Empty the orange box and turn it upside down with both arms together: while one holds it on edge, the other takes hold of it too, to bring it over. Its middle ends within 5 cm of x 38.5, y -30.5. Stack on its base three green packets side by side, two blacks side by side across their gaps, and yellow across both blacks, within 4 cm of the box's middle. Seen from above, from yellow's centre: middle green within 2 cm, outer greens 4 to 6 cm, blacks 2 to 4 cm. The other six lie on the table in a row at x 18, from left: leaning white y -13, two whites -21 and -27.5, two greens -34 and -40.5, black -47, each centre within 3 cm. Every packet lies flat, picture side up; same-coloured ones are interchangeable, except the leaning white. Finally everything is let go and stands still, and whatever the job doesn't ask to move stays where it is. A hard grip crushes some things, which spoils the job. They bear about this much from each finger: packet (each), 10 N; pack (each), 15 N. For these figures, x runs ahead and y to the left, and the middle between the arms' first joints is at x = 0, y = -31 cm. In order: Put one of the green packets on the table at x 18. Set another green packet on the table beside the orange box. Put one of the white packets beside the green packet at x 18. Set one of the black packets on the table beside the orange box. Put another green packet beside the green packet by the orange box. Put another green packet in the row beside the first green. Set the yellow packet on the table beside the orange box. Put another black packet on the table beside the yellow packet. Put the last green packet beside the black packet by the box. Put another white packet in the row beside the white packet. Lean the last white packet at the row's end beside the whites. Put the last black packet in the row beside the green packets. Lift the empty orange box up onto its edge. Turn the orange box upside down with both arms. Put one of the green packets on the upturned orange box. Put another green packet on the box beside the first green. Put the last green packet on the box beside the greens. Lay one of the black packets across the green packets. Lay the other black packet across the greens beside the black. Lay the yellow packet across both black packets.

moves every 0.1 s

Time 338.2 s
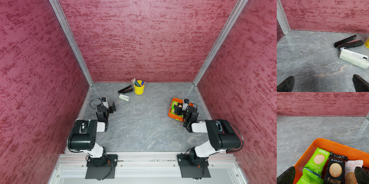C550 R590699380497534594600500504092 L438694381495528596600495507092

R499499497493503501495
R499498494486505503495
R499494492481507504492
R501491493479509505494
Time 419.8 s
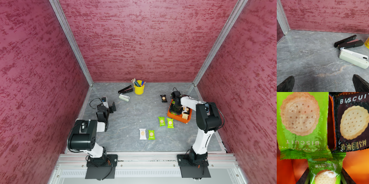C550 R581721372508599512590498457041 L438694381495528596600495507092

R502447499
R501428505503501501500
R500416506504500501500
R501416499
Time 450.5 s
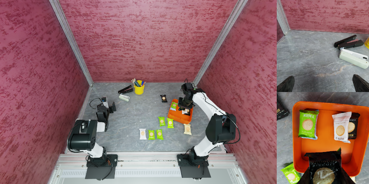C550 R589691369508597523595500467039 L438694381495528596600495507092

R500502500
hold
R500502500
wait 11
R497501486500498500500
R494501471500496500500
R493501461500495500500
R492496456502494501500
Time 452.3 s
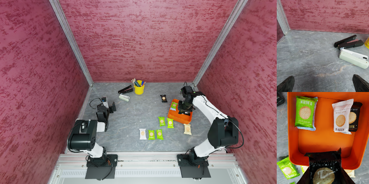C550 R588692361508597521595499470039 L438694381495528596600495507092

R493494457503494501500
R493498458502494501500
R492505458500493501500
R492513457500493500500
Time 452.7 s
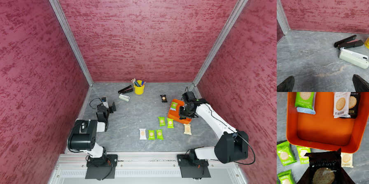C550 R586692349506597524597500475039 L438694381495528596600495507092

R493516459499493500500
R494524467500493501500
R496531477501494501500
R496535483501494501500
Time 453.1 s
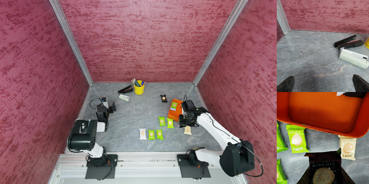C550 R585700337506598520598498481039 L438694381495528596600495507092

R495536490502494501500
R495532498505495502500
R495528502506496502500
R495524504506497502500
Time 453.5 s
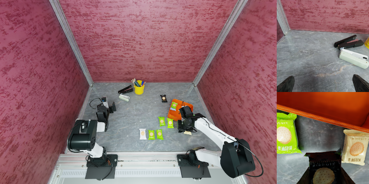C550 R584711333506598520599497485039 L438694381495528596600495507092

R495519506505497502500
R496517505504498502500
R497516503503498502500
R498514501502498502500
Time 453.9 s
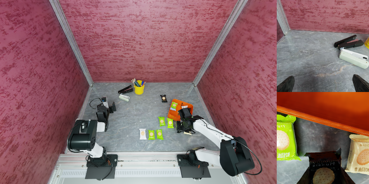C550 R584716335505597523599498486039 L438694381495528596600495507092

R498512500
R498511500
R498512499
R498512498
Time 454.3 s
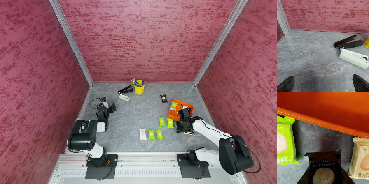C550 R584718335505597524599499486039 L438694381495528596600495507092

R498513497
R498510497
R498507497
R498505497500499501507
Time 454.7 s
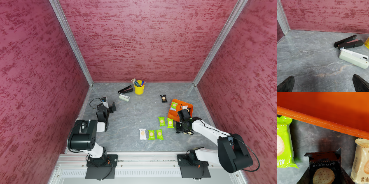C550 R584719335504597524599499486039 L438694381495528596600495507092

R499505497500499501507
R499505497500499501505
R499505496
R499504496
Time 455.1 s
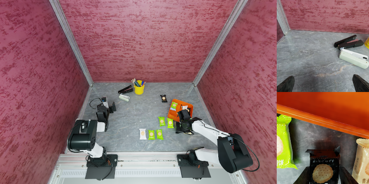C550 R584720335504597524599499486046 L438694381495528596600495507092

R499502498
hold
hold
hold
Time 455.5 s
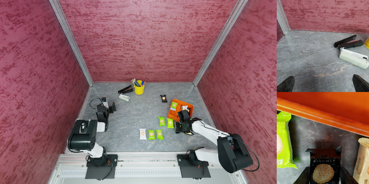C550 R583721335503597524599500487046 L438694381495528596600495507092

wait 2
R500487500
R500475500
R500455500499503500500
R499440503499505501500
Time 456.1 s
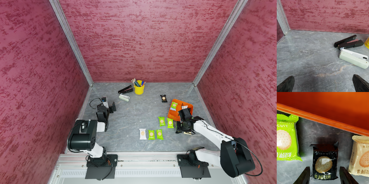C550 R583713336503597525599500487046 L438694381495528596600495507092

R501434504497507501500
R503437501494510500500
R503456509492510500493
R502474519491510499493
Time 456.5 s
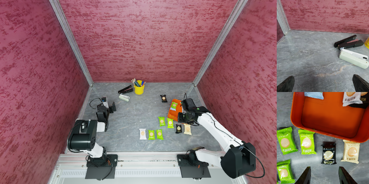C550 R581693342502596527598502482041 L438694381495528596600495507092

R503490523491509499495
R501495530493508499500
R500494536496508500500
R499495540498508500500
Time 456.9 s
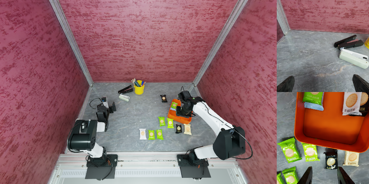C550 R581692351505598520597500478039 L438694381495528596600495507092

R499497541498508501490
R499498542498508501490
R500497533498507501495
R500498534498507500495
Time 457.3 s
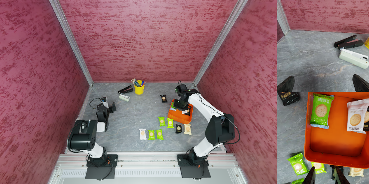C550 R579692366505598519596500473028 L438694381495528596600495507092

R499498534498507500495
R500499529498507500500
R501503531497507500500
R502506531496508500500
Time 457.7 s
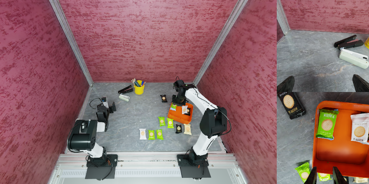C550 R578692376505598518595501469025 L438694381495528596600495507092

R501507536497508500500
R502507524497507500500
R503510516497506500500
R503511512497506500500
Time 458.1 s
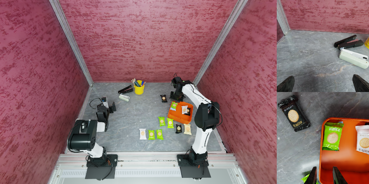C550 R577694384506598517594501466025 L438694381495528596600495507092

R503513514497506500500
R503514513497506500500
R503512511497505500500
R503509509498505500500
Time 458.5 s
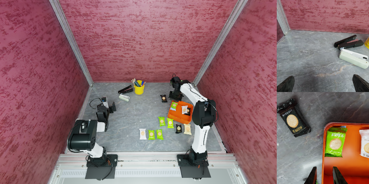C550 R576697388506599515593500464025 L438694381495528596600495507092

R503508509498505500500
R503508508498505500500
R503509509498505500500
R504508507498505500500
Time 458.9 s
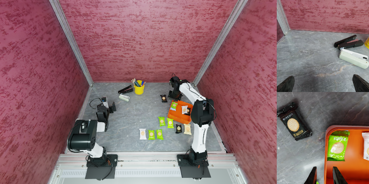C550 R576699391506599515593500462025 L438694381495528596600495507092

R504506505498504500500
R504504503499504500500
R504503502499503500500
R504503502499503500500
R504503502499503500500
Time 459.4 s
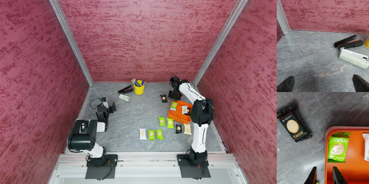C550 R576700391506599515592500462025 L438694381495528596600495507092

R503503502499503500500
R502503501
R501502500
hold
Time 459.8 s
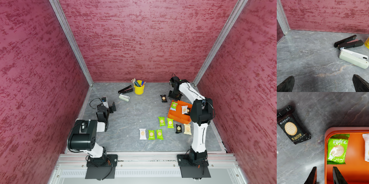C550 R577701392506599514591500459025 L438694381495528596600495507092

hold
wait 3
R500510501
R500519503
R496527504
